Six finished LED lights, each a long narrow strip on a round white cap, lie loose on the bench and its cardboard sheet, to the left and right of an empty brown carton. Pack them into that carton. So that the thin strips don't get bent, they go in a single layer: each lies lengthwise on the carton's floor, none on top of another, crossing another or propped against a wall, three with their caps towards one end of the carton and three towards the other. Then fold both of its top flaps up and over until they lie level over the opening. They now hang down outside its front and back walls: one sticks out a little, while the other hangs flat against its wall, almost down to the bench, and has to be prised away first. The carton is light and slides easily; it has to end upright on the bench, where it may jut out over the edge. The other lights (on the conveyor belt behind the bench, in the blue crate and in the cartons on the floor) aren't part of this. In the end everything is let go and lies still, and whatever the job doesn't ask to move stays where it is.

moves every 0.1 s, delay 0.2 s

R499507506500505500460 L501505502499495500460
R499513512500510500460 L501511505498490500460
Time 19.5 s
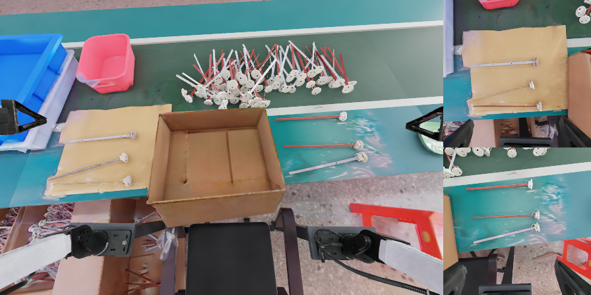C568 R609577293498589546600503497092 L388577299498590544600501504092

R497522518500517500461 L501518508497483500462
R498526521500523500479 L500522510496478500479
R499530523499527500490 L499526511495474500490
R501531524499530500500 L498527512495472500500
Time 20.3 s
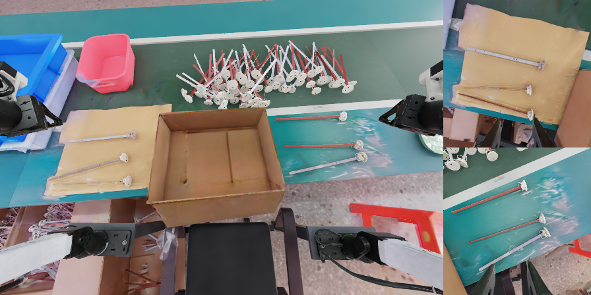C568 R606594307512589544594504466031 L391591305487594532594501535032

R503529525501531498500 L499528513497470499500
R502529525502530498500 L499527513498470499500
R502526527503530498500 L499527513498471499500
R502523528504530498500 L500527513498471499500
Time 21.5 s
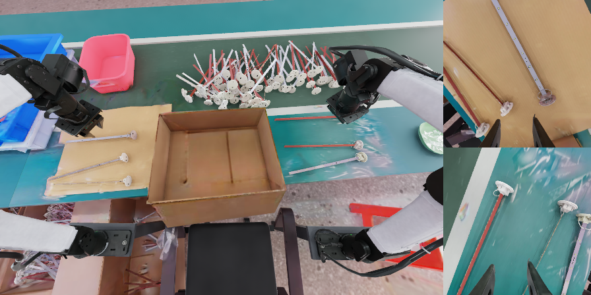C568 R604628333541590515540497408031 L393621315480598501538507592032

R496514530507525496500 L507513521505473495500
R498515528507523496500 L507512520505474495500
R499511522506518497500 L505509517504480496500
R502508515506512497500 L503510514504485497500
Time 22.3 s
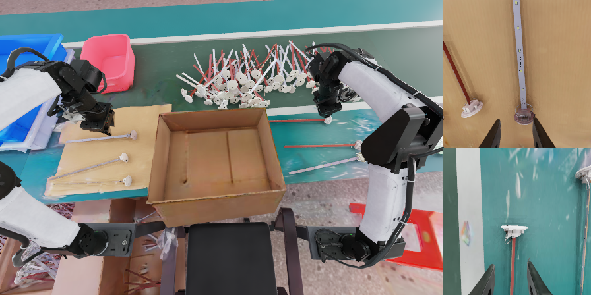C568 R603639344546589500504498400031 L395632323485599496499504600032

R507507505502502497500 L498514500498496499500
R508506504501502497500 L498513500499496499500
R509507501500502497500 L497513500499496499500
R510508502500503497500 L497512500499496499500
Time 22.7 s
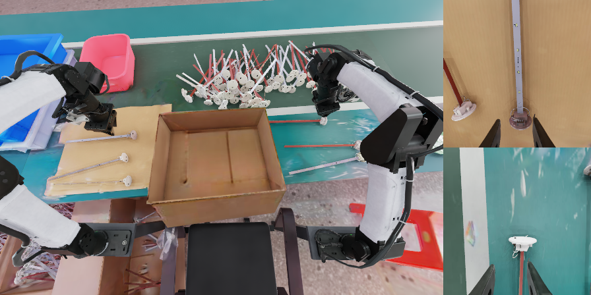C568 R603641346545589502503500400031 L395635324486599496496503600032

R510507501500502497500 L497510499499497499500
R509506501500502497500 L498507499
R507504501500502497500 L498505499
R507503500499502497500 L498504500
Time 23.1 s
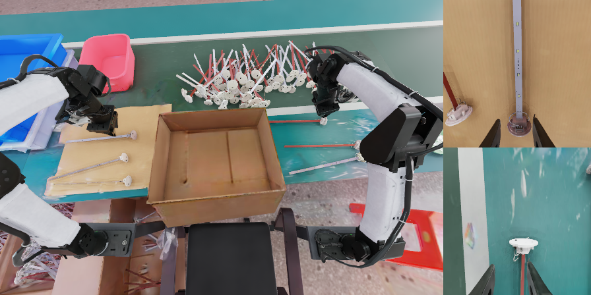C568 R603642346545589502503500400031 L395637324486599496494503600032

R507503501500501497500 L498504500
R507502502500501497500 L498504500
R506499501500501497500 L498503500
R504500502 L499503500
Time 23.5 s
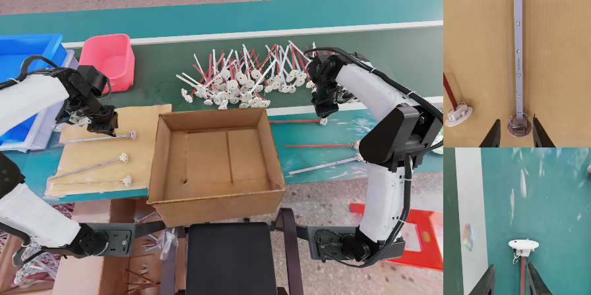C568 R604643346546589501502500400031 L395638324487599496493503600032

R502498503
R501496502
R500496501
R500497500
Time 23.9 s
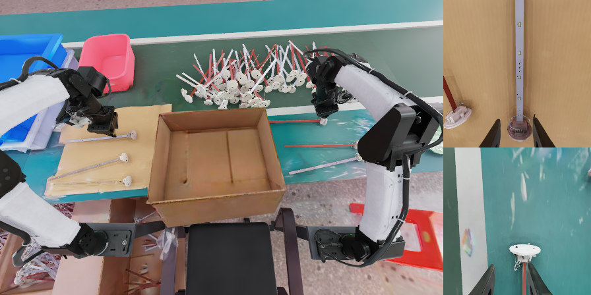C568 R605644346548588500501500400031 L394639324487599495492504600032

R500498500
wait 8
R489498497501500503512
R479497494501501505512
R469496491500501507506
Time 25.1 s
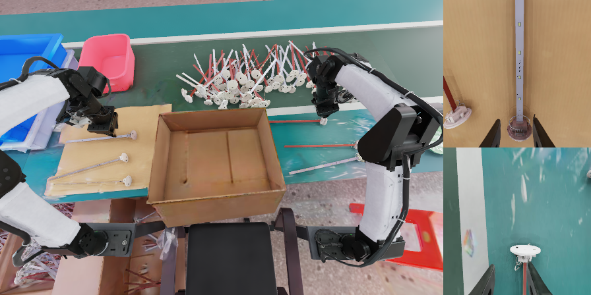C568 R605643346548588500501500400034 L395639324487599495492504600032

R461494489501501509500
R458497489501501510500
R460501489501501510500
R476508491501501508500
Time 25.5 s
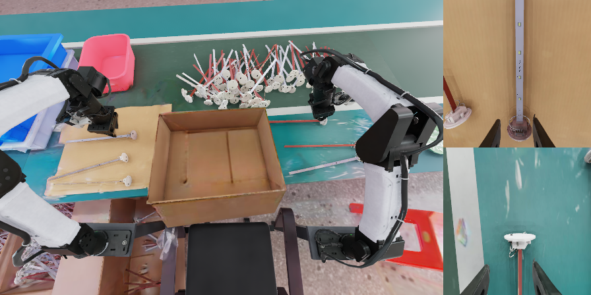C568 R600644344544590499499499400043 L395639324487599495492504600032

R488514494501501506500
R497516495501500504500
R500515496501500503500
R501510496
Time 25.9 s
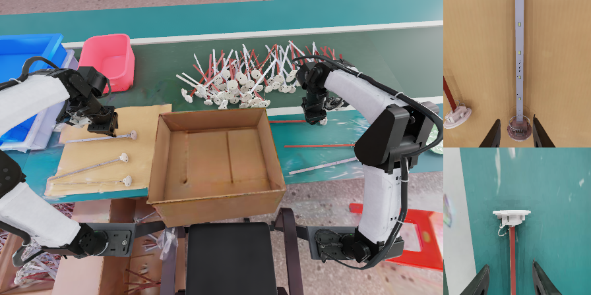C568 R594648342539592499498499400043 L395639324487599495492504600032

R501504497
R500498498
R499498498
R499498498
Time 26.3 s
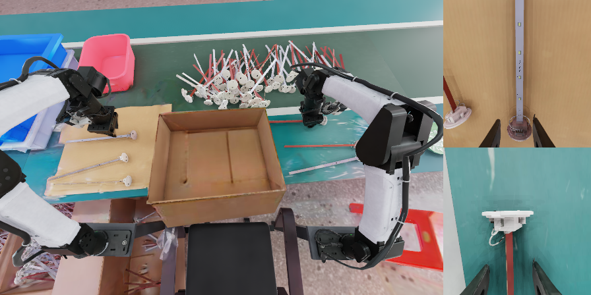C568 R594654342539592499498500400043 L395639324487599495492504600032

R499498498
R498498498
R498498497
R498498497499499502478
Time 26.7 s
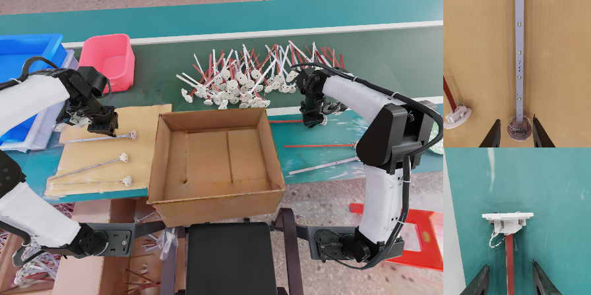C568 R595654342539592499498500400043 L395639324487599495492504600032

R498498498499499502478
R498498500500499501490
R499498501
R499498500
